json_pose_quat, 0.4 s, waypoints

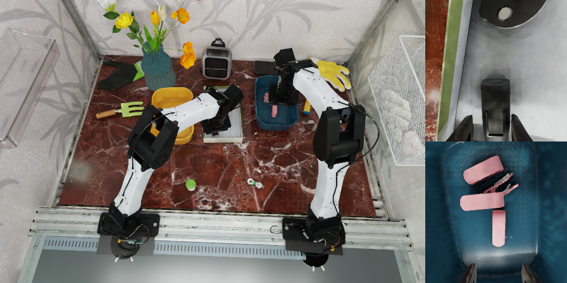R 451 -209 92, 24 -3 -97, -10 -99 1, 42. L 363 35 32, 21 8 -97, 28 -96 -1, 34. Camera -130 27 891, 45 1 -89, 3 -100 1
{"right": {"position": [0.451, -0.209, 0.092], "rotation": [0.009, 0.991, -0.051, 0.119], "gripper": 0.042}, "left": {"position": [0.363, 0.035, 0.032], "rotation": [0.023, -0.983, -0.142, -0.111], "gripper": 0.034}}

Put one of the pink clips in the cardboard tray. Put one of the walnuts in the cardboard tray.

{"right": {"position": [0.452, -0.209, 0.094], "rotation": [0.013, 0.991, -0.047, 0.126]}, "left": {"position": [0.365, 0.047, 0.109], "rotation": [-0.028, -0.985, 0.111, -0.130]}}
